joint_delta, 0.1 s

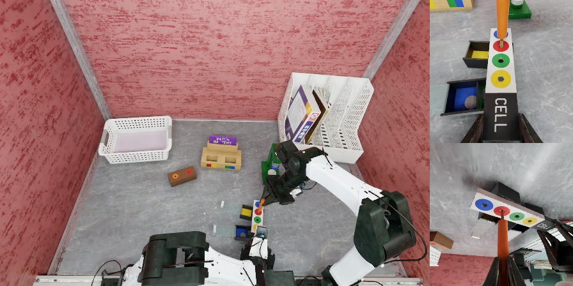R joints 22 95 72 -64 -31 92, 250 -116 121, -14 47 -87, -94 -33 -3, 12. L joints -91 117 68 -26 -53 -73, 135 -87 42, 81 -15 -57, -18 -98 1, 38. Camera -128 71 884, 64 -2 -77, 0 -100 2

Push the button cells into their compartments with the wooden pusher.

R501511482526498501488 L500500500499500501462
